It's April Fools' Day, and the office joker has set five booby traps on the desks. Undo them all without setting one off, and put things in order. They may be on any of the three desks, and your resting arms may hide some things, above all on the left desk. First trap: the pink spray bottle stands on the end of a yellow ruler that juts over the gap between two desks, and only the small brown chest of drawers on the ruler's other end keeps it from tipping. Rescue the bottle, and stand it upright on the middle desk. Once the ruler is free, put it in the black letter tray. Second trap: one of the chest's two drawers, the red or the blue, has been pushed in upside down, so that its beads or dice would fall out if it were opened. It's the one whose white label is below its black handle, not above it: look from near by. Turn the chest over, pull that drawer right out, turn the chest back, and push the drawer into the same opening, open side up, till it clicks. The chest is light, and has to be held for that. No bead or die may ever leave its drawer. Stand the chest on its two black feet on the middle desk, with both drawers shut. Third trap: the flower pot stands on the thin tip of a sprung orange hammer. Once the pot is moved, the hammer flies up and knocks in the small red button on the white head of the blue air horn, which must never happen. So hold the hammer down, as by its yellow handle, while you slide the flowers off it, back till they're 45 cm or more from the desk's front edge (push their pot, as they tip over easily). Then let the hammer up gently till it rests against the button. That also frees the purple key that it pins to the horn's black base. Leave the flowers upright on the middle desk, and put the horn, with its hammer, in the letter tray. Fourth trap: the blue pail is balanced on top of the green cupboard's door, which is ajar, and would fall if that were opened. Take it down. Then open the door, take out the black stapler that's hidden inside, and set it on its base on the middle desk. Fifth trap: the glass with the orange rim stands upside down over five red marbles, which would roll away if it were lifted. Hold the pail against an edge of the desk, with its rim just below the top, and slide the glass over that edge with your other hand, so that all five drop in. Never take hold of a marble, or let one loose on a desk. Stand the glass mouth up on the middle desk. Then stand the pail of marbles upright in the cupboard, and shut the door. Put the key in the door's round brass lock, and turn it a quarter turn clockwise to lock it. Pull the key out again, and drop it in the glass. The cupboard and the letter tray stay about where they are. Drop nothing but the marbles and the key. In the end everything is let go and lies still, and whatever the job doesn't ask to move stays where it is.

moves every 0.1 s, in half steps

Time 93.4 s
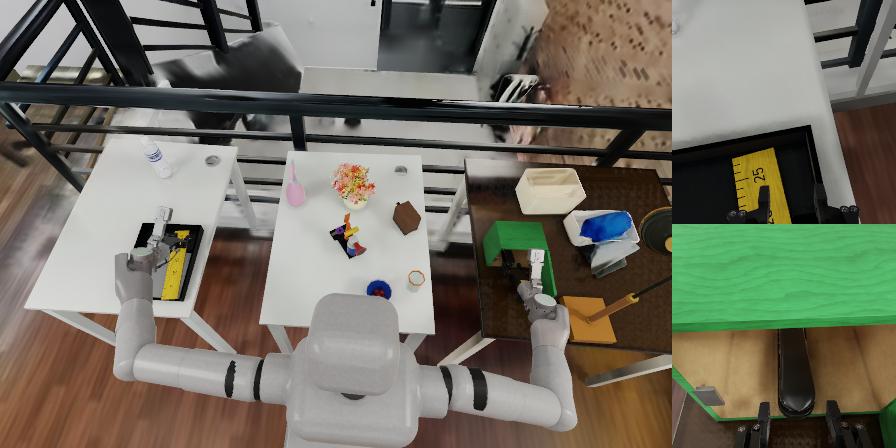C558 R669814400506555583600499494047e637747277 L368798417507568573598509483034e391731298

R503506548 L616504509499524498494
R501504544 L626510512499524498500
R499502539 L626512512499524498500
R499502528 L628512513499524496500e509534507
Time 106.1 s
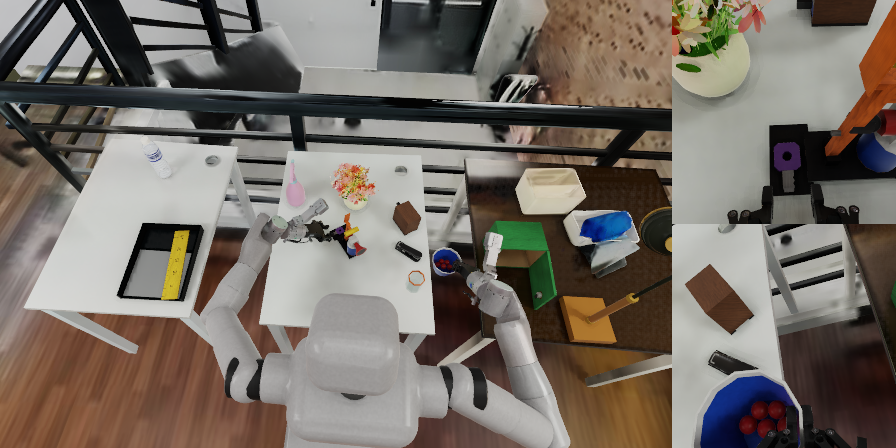C558 R611778384496568573595525482004e631752261 L500808431567564538549499413031e427758333

R604530469499532503497
R605530468499532503497
R606528470498532501497
R606528470498534501497
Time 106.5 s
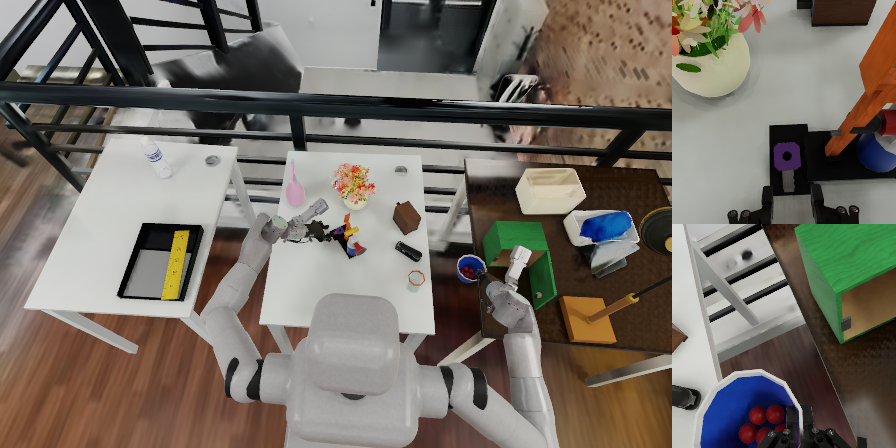C558 R632784378512568572588526461004e626754254 L500808431567564538549499413031e427758333

R606526470500534500497
R605528473501532502497
R605528473501532502497
R601532485500530500497
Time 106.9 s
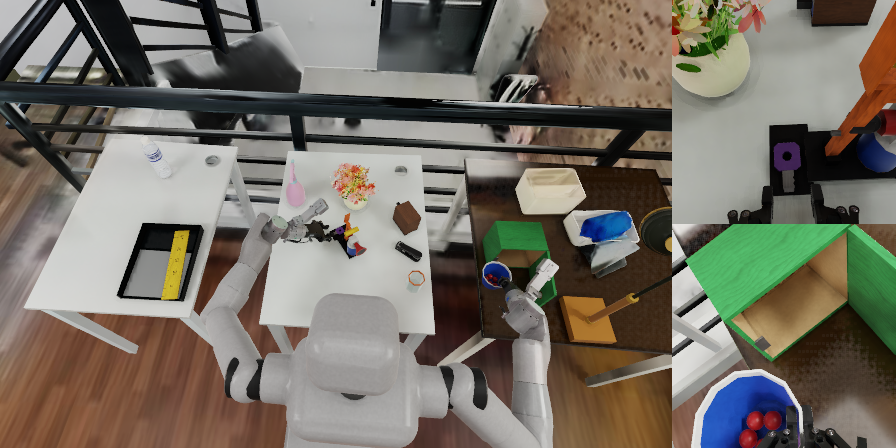C558 R654790373528569567577526442004e624756252 L500808431567564538549499413031e427758333

R599534496500530500497
R589540517500526500497
R581540530502522499497
R564534534502516499497e505518554
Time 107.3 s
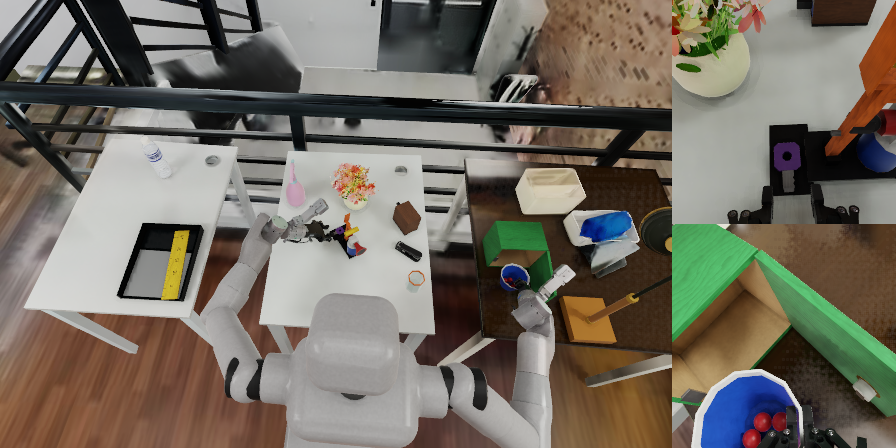C558 R671800375540569561566525429004e625758258 L500808431567564538549499413031e427758333

R550526533502514499497e501518551
R523508523503508501497
R507498512
R500492506
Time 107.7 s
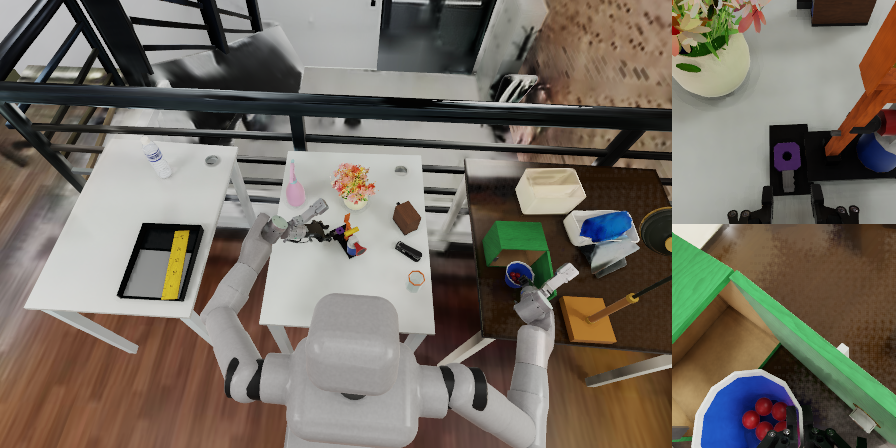C558 R676802378542569559562525426004e625760263 L500808431567564538549499413031e427758333

R499494503
R499494503
R499496503
R499496503
R499496503
R499494503
R503498514498498501497
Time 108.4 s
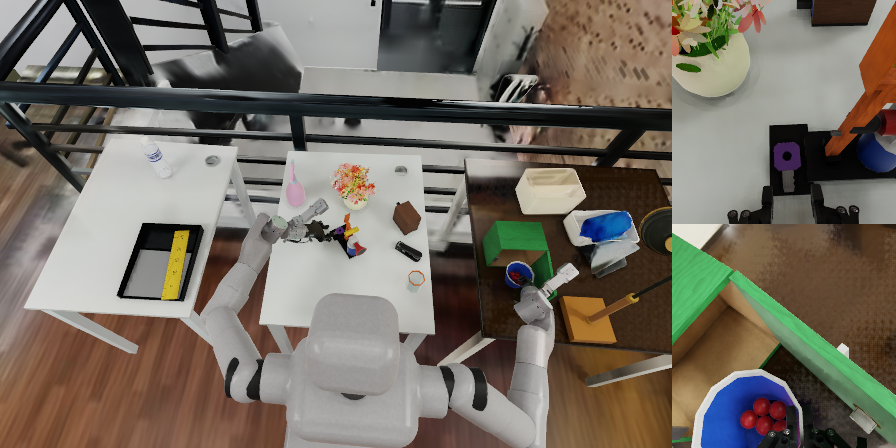C558 R676803378542569559562525426004e625760264 L500808431567564538549499413031e427758333

R508504523
R514502538497498503497
R515502546495498504497
R515496554
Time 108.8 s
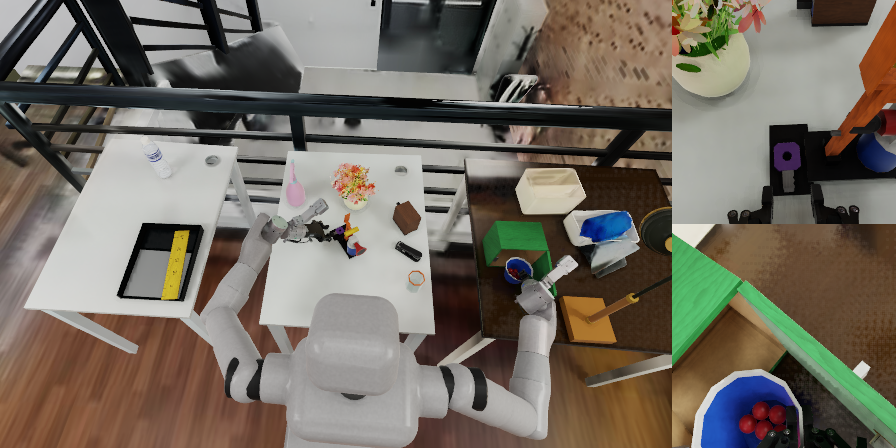C558 R678805385540572556562524426004e628760272 L500808431567564538549499413031e427758333

R512494557
R506494557
R504494558
R504494558
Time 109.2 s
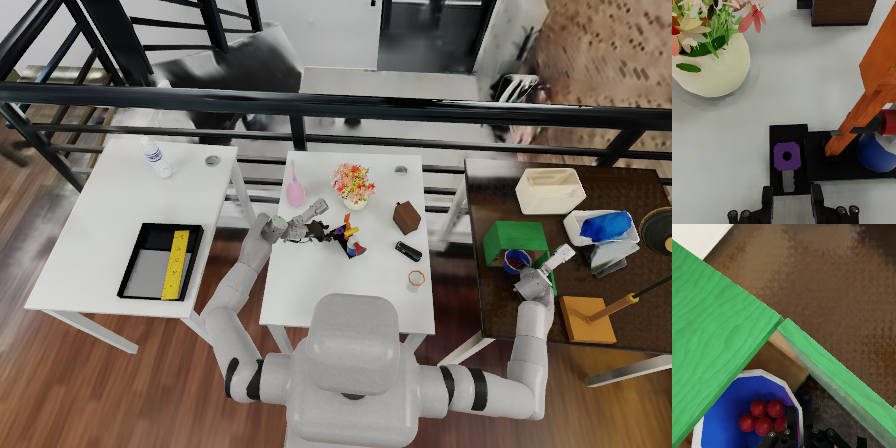C558 R680806395540572556563523426004e628759282 L500808431567564538549499413031e427758333

R502494557
R500494553
R499494549
R500496540
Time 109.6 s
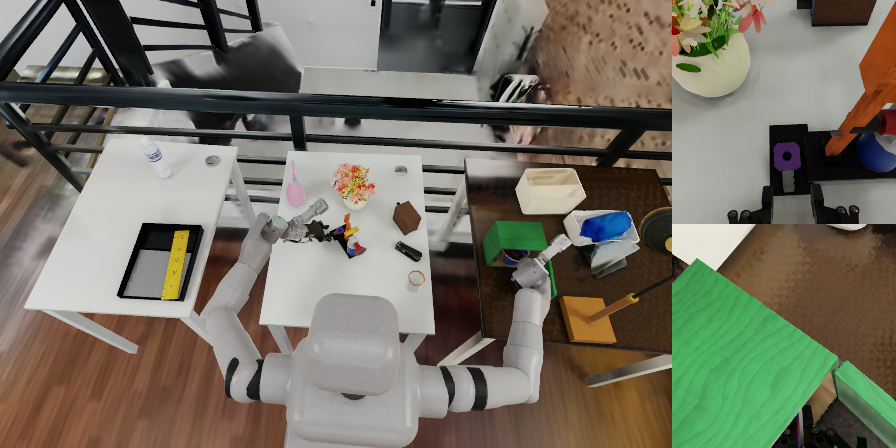C558 R680806404540572556563523426004e628759291 L500808431567564538549499413031e427758333

R499498532
R499500522
R498500513
R499498509500500500515
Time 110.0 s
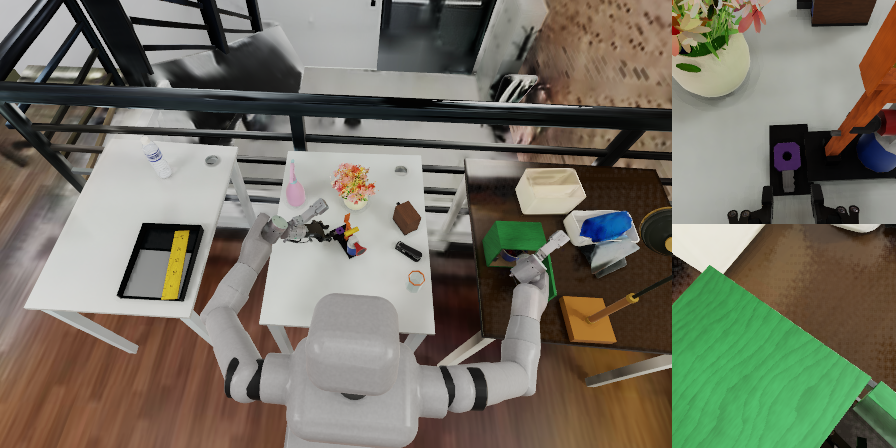C558 R680807407540572556563523426004e627759295 L500808431567564538549499413031e427758333

R499498504500500500515
R499496504501500502513
R499496503
R499496503
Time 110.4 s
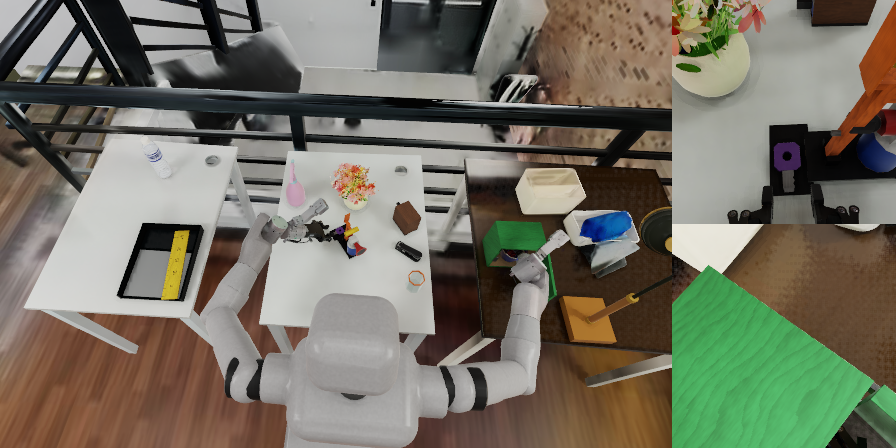C558 R680807407540573556562523425018e627758296 L500808431567564538549499413031e427758333

R499496503
R499496503
R499496503
R499496503
R499496503
R499496503
R499496503
R499496503
R499496503
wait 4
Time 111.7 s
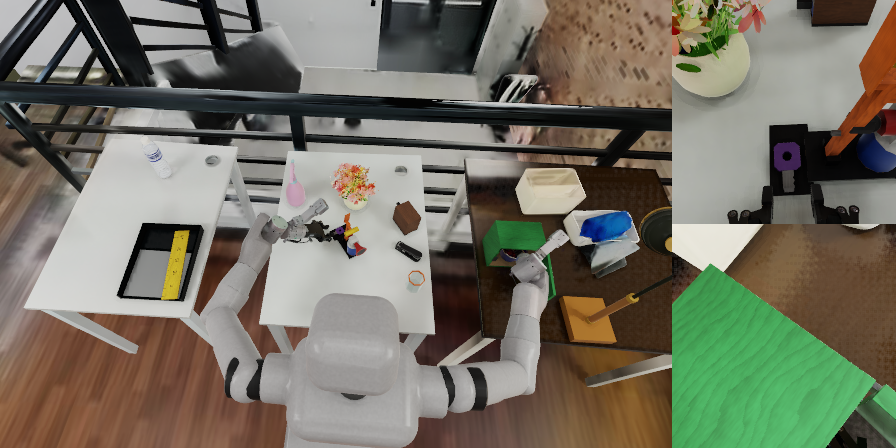C558 R680807407539573556562524426018e627759295 L500808431567564538549499413031e427758333

R499490496509502490500
R497482492517506481500
R488482479519508476500
R484484468520508474500
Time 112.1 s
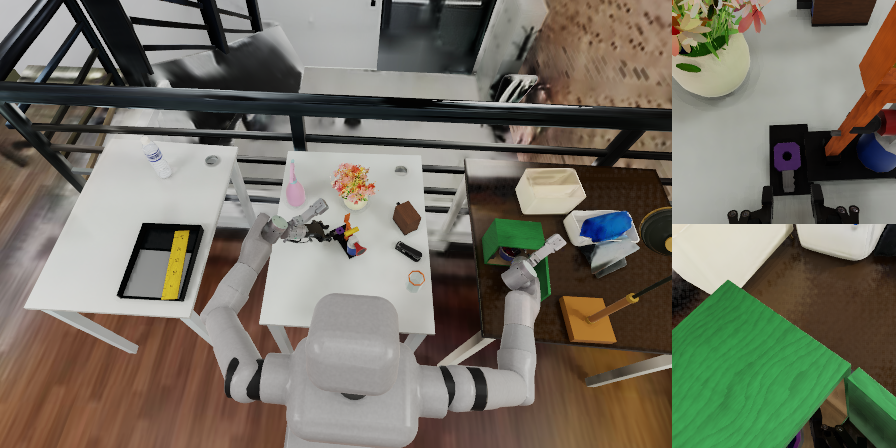C558 R679802406551559562562525426018e626762287 L500808431567564538549499413031e427758333

R480482452513502478500
R479484437507498485500
R486476420499482485482
R489474406490468484482
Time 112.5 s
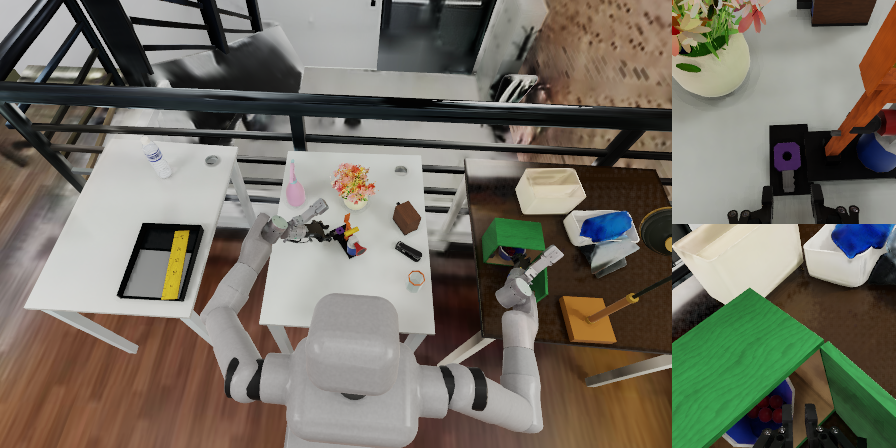C558 R675793396552547571571524433005e627759271 L500808431567564538549499413031e427758333

R499462398485456476490
R501458397483446472500
R508468399483440466500
R513478402484442463500
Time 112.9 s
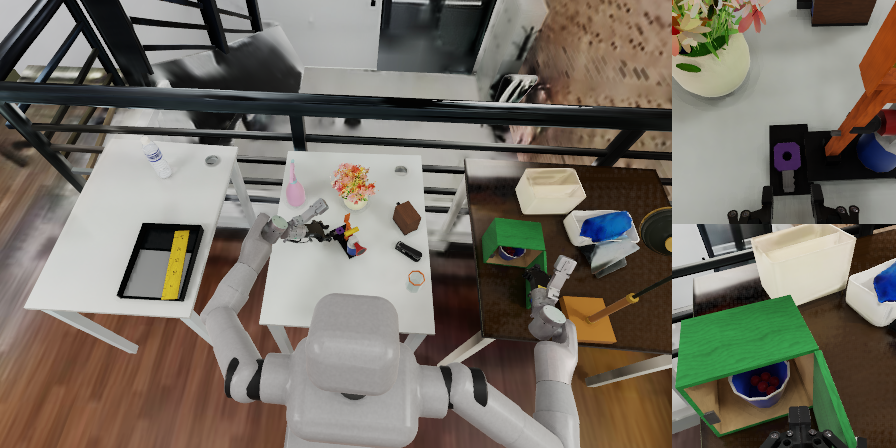C558 R673779381528541587595503468000e632742249 L500808431567564538549499413031e427758333

R521492405486446462500e492434433
R529494411489446464500
R550502420490452467500
R566502431493458469500
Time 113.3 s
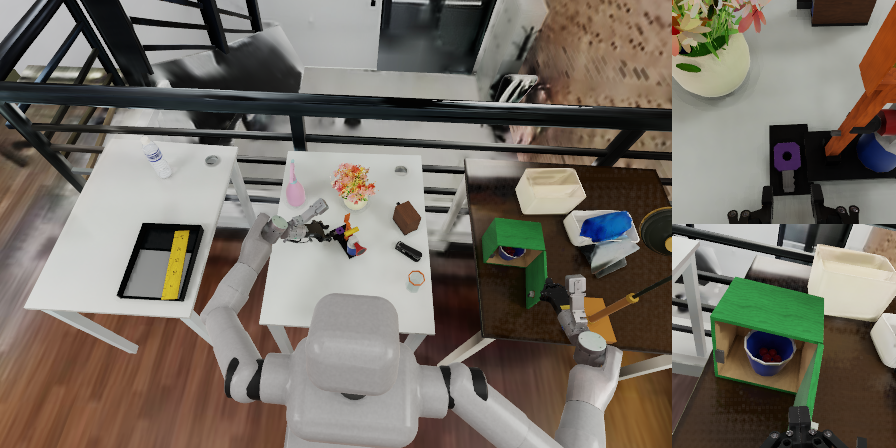C558 R677774367502540592597478508000e633732243 L500808431567564538549499413031e427758333

R579516454496468476500
R588528468495476481500
R579550488495484487500
R569560503497492492500
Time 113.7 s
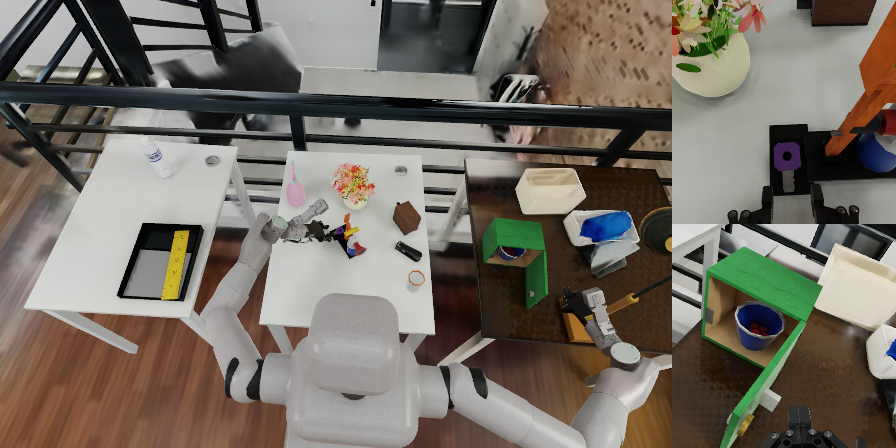C558 R690780362490541591591467525000e639729253 L500808431567564538549499413031e427758333

R545568513
R532564518
R515552518
R508540516
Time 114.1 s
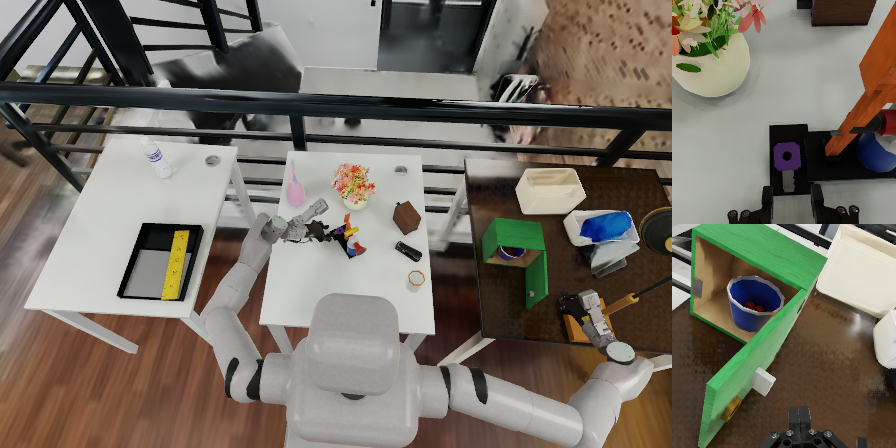C558 R694792366490542590590466526000e642732264 L500808431567564538549499413031e427758333

R505522507
R506512498
R506508494
R505510492
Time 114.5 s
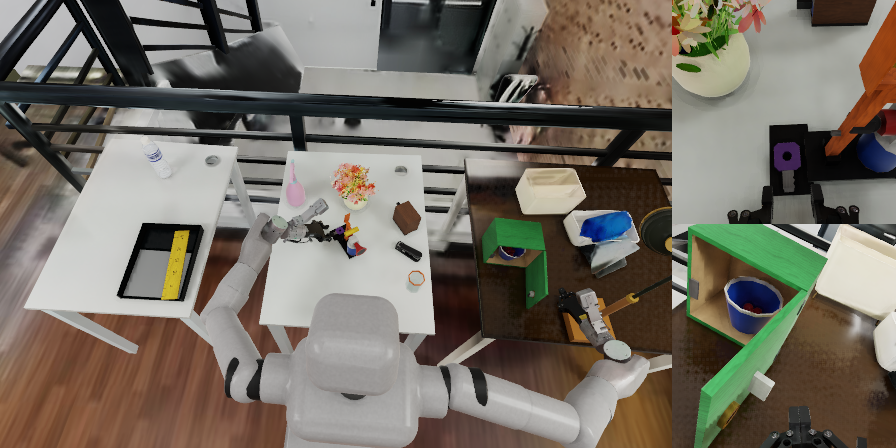C558 R694793367490541591590466525000e642734266 L500808431567564538549499413031e427758333

R505512490
R505512490
R505512490
R505512490
R505512490
R504508492
R502506495
R503504497
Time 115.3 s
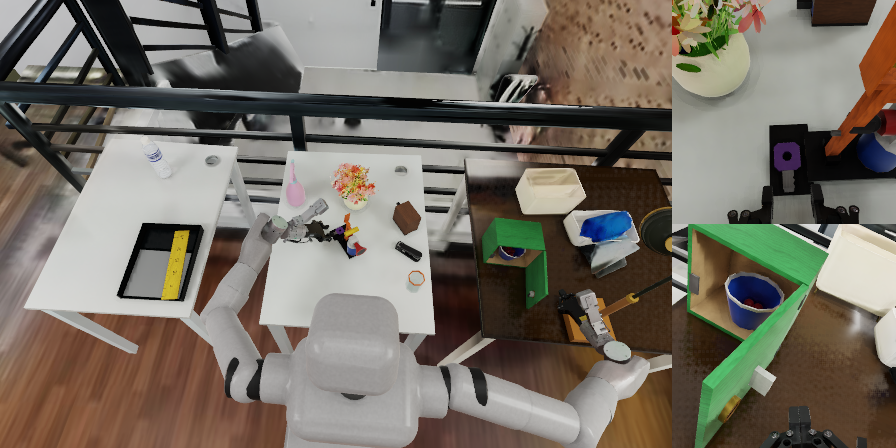C558 R695794366490542590591466525000e642734266 L500808431567564538549499413031e427758333

hold
hold
hold
hold
R490500502500502500500 L505504502500500500493
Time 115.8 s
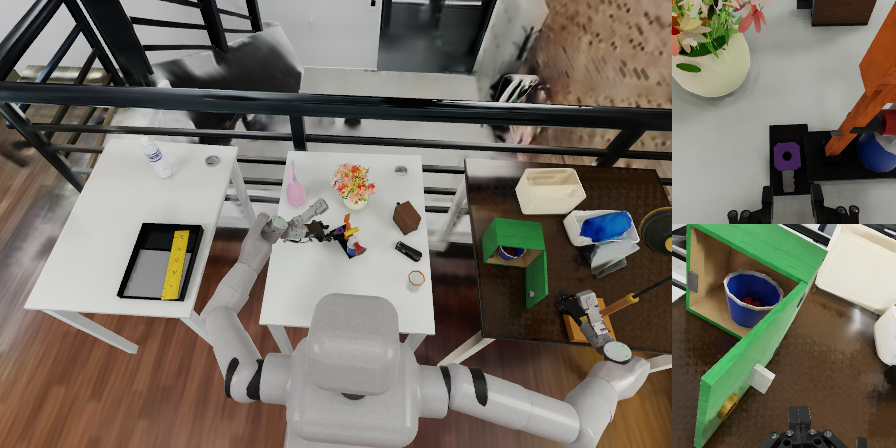C558 R695794366491542590591466525000e642734265 L500808431567564538549499413030e427758333

R482500502501504502500 L508510505500498500493
R466502500498506505500 L516516509500498500495
R461506499498508507500 L521520510
R452510496496508508500 L521522510500498500500
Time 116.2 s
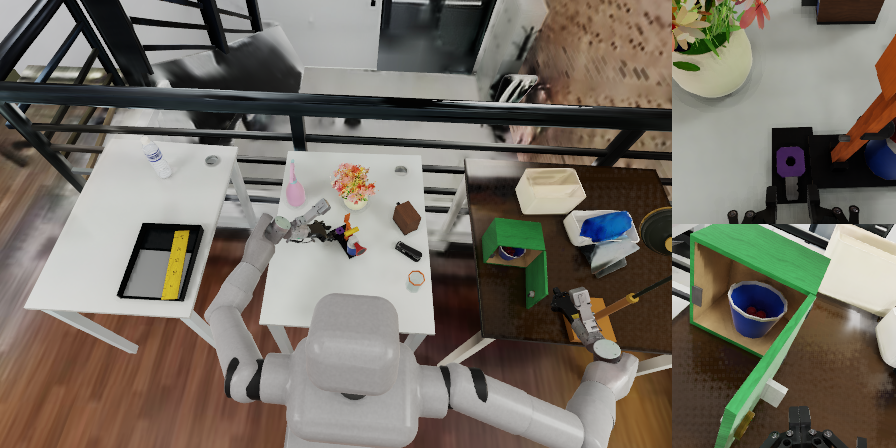C558 R689793368495541591593468520000e641731259 L502811433566564539551500414025e430759334

R454510496496510508500 L521522510
R450508497496508508500 L520522508
R452508498499510509500 L517522506
R446506505500510511500 L512518504
